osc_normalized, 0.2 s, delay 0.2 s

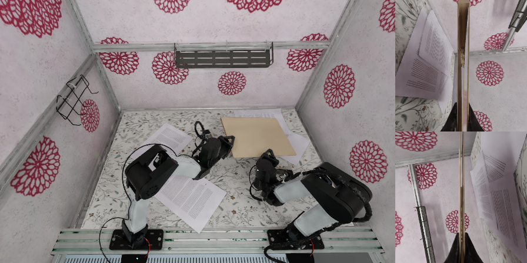R 326 -257 128, 90 -43 -9, -1 19 -98, 6. L 379 -90 159, 75 -64 -14, 2 -19 98, 10. Camera -167 57 832, 66 1 -75, 0 -100 -2

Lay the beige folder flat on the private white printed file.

[0.000, -0.008, -0.006, 0.003, 0.003, -0.009, 1.00, 0.000, -0.007, 0.016, -0.014, -0.002, -0.008, 1.00]
